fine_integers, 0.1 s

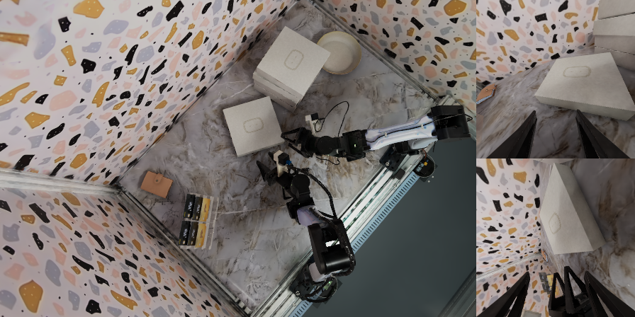R 370 -17 122, 81 29 -51, -50 -11 -86, 79. L 395 83 76, 95 -17 -25, -24 -93 -28, 57. Camera 367 282 1164, 10 -13 -99, -79 -62 0
36979,-1696,12190,-17421,13208,-6854,7926,39502,8296,7616,-23667,5607,-18709,5699

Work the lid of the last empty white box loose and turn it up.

37094,-1991,12294,-17298,13268,-7051,7962,39502,8296,7615,-23667,5607,-18709,5618
